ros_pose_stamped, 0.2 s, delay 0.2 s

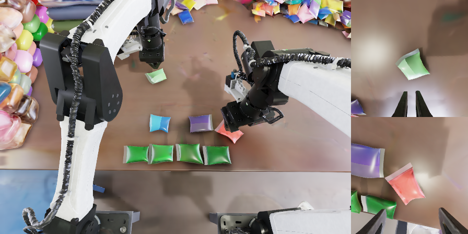R 269 -178 69, -1 3 -100, 32 -95 -3, 71. L 466 71 83, 3 -2 -100, 100 2 3, 11. Camera 55 1 565, 42 0 -91, 2 -100 0
right_pose: {position: {x: 0.2692, y: -0.1781, z: 0.0690}, orientation: {x: -0.987, y: -0.162, z: 0.001, w: 0.016}}
right_gripper: {position: 0.0708}
left_pose: {position: {x: 0.4657, y: 0.0706, z: 0.0831}, orientation: {x: 0.700, y: 0.714, z: 0.004, w: 0.017}}
left_gripper: {position: 0.0115}

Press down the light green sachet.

right_pose: {position: {x: 0.2702, y: -0.1809, z: 0.0710}, orientation: {x: -0.987, y: -0.158, z: 0.003, w: 0.003}}
right_gripper: {position: 0.0712}
left_pose: {position: {x: 0.4610, y: 0.0757, z: 0.0668}, orientation: {x: 0.697, y: 0.717, z: -0.007, w: -0.005}}
left_gripper: {position: 0.0108}
